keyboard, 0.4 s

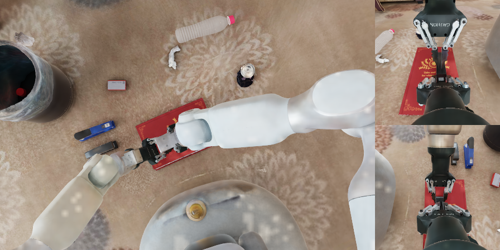R -50 1001 14, -25 96 -10, -39 -1 92, 10. L -53 1054 8, 65 71 27, 39 0 -92, 31. Camera 1120, 1 100 7, 100 -1 0

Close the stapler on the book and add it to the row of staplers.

R> d1 r14 w1 L> x31
